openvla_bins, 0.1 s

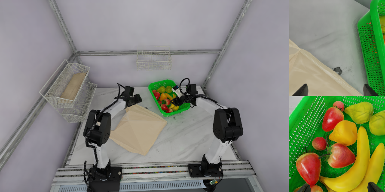R 243 29 950, -46 5 89, 77 -48 42, 71. L -60 37 945, 32 3 95, 88 -39 -28, 68. Camera 860, 0 -66 -75

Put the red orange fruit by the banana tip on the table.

122 128 130 120 122 119 180 138 125 131 122 134 124 164
